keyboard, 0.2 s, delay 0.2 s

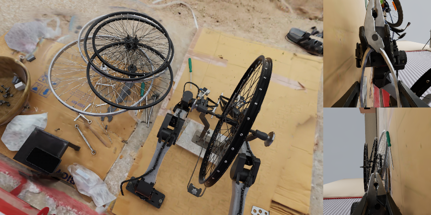R 355 963 496, -55 2 83, -1 100 -3, 25. L 311 962 436, 97 -2 -23, -3 -100 -3, 61. Camera 1040, 0 91 41, 100 0 0

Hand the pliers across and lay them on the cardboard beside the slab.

R> d1 w1 x25 L> z25
